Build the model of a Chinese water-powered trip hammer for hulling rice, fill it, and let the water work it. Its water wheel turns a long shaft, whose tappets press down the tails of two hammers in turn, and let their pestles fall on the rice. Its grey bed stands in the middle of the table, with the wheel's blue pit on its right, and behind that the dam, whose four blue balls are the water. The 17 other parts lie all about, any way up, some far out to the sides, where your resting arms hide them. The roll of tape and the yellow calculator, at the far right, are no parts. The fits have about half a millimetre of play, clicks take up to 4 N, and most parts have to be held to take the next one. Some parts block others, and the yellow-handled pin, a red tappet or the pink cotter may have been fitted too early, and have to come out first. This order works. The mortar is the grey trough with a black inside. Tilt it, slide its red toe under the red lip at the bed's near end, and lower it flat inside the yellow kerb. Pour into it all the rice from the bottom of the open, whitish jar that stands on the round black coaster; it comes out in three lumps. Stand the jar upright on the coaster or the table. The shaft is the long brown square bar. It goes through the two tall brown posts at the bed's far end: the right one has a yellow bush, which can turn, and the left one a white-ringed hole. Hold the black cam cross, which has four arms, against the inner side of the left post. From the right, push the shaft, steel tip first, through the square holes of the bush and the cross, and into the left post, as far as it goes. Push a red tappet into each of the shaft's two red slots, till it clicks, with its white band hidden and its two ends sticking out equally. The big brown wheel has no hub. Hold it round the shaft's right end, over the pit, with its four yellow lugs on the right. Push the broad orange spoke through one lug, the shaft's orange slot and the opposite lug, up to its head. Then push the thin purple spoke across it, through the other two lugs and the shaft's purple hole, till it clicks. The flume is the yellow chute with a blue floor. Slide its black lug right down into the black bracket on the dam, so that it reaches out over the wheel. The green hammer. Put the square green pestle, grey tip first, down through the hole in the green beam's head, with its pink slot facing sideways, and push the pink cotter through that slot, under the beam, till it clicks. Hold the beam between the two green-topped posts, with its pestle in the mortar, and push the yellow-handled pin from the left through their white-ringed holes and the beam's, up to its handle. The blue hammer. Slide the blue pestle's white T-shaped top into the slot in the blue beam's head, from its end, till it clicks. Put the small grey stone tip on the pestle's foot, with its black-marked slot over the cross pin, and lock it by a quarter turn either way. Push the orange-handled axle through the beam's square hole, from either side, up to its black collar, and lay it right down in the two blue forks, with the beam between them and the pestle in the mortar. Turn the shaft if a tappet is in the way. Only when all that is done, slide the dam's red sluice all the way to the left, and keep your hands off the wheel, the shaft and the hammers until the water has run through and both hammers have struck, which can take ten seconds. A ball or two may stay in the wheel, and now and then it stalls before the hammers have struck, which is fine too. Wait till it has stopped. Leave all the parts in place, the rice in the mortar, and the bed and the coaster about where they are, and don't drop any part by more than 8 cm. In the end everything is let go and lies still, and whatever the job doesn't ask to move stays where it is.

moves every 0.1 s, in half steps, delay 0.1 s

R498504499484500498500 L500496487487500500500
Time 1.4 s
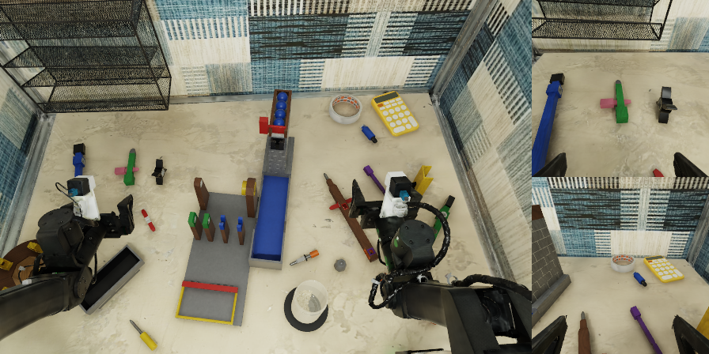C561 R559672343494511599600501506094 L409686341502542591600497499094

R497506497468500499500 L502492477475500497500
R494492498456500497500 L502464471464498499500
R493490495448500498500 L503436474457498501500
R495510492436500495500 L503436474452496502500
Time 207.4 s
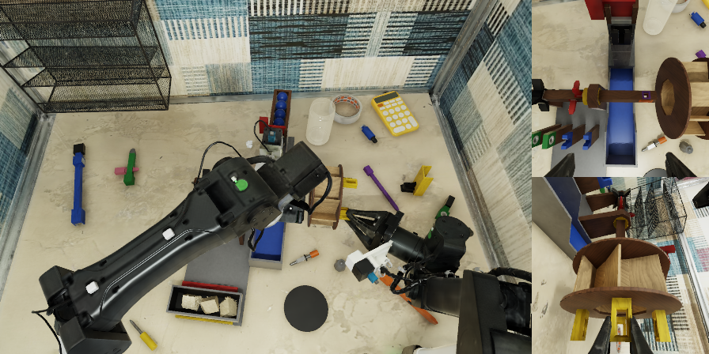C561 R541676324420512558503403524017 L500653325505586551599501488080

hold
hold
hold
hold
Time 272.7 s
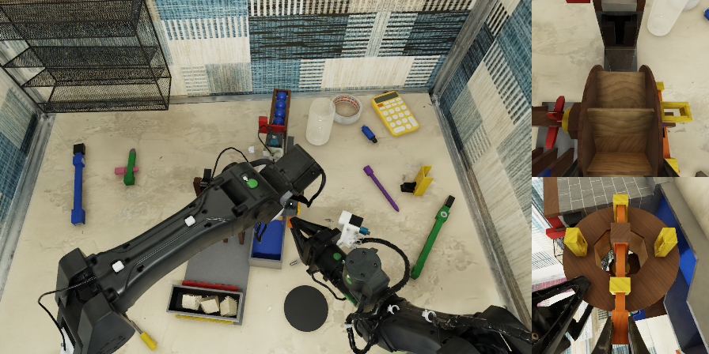C561 R513674321439517578495597475013 L502668334506585552599500489059

R496500505
R497500503
R497500503
R497500503
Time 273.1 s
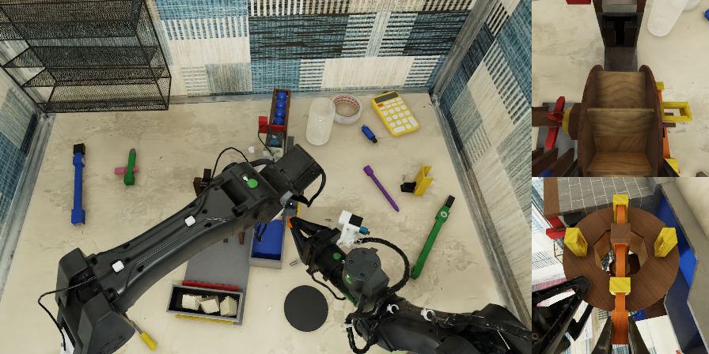C561 R513674321439517578495597476013 L502668334506585553599501489059

hold
hold
hold
hold
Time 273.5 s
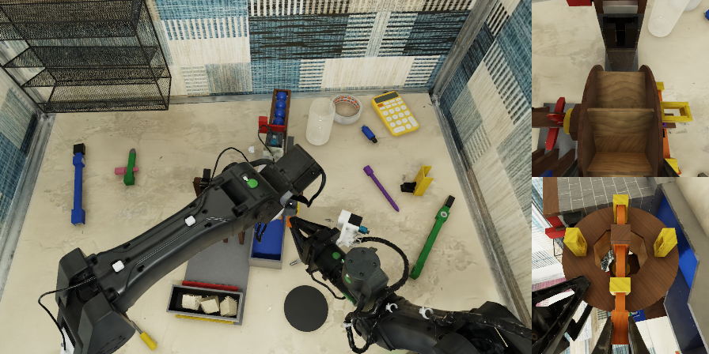C561 R513675321439517578496597476013 L501667334505585553599501489059

R499498504
R497498508500498500490
R498498512 L501500496
R501496515 L502500494
R502500518 L505500493
R503502520 L503500492
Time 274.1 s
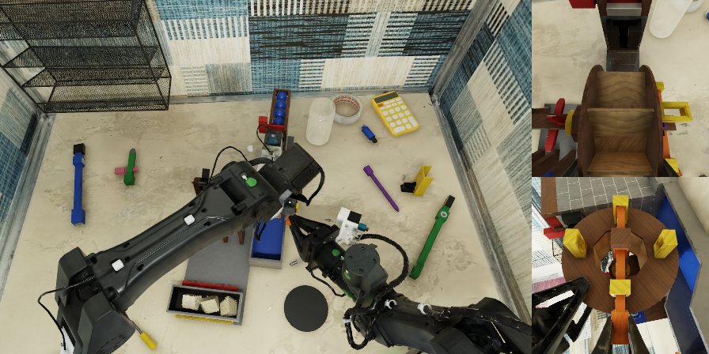C561 R512675323438517577497597476013 L501667335505585553599501489059

R504500518 L503500492
R500500500500500500490 L503500491
R500500500 L502498488
L502498488
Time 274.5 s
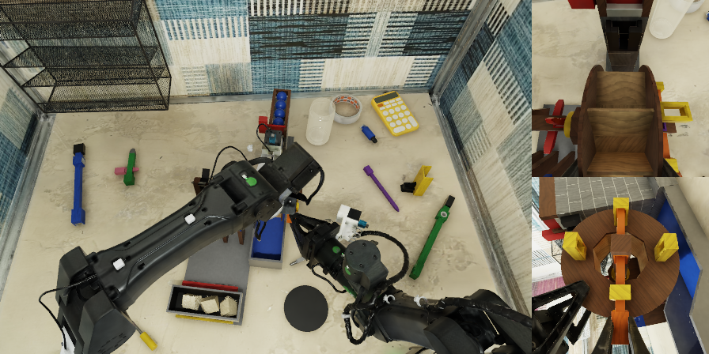C561 R513675324438517577497597476013 L501668335505585553599501489059

L501496492
L501496492
R502498501 L502498490
R503498503502498501490 L500500487498504499490
L501500485
L502500484496504500490
L499502491
